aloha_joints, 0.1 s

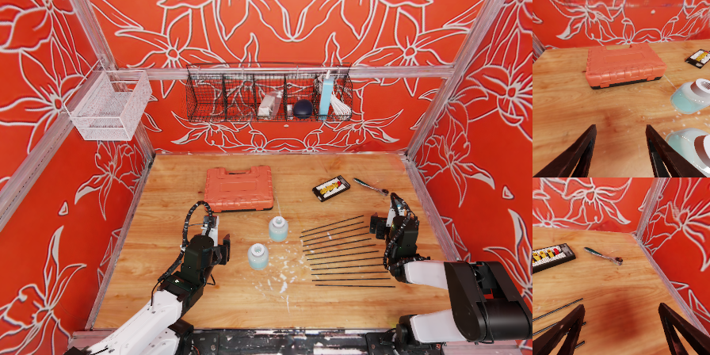R joints 1 82 19 41 19 -4, 363 -351 91, 88 -31 -37, -25 -95 20, 93. L joints -25 49 15 5 -14 -7, 283 222 111, 87 -13 -47, -14 -99 0, 62. Camera -130 69 877, 65 0 -76, 0 -100 0
[-0.435, 0.861, 0.266, 0.094, -0.238, -0.117, 0.67, 0.023, 1.437, 0.326, 0.711, 0.325, -0.070, 1.00]

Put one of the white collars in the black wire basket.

[-0.570, 0.784, 0.310, -0.076, -0.325, -0.169, 0.67, 0.023, 1.437, 0.326, 0.711, 0.325, -0.070, 1.00]
